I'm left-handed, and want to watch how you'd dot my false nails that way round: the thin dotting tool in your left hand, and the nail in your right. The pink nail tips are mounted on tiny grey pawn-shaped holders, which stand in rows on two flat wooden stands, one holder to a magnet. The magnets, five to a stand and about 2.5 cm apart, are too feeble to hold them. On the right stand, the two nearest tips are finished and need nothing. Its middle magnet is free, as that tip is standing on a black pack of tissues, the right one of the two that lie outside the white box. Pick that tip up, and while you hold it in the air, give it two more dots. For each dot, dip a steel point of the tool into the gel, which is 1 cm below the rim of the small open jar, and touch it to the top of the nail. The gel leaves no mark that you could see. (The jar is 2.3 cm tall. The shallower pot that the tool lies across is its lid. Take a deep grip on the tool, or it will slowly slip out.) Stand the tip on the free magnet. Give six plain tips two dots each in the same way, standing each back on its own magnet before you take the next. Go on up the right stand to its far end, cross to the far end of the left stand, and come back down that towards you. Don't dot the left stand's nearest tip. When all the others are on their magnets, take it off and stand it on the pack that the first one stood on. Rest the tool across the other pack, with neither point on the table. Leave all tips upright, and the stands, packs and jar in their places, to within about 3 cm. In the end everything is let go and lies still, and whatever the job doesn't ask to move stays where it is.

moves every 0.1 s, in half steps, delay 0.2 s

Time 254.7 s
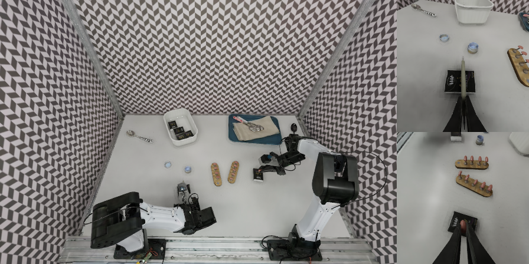C551 R573705356431573496488494599011 L484713329487559579597493521008

hold
hold
hold
hold
hold
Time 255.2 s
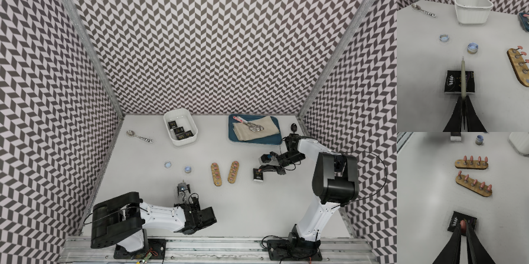C551 R573705356432573496488494599011 L484712329487559579597493521008

R499506502499502502500
R499510502
R499518502496500502500
R499522502494500501500
R498524503494500501500
R499522504496500502500
R498518506
R498516506499500502500
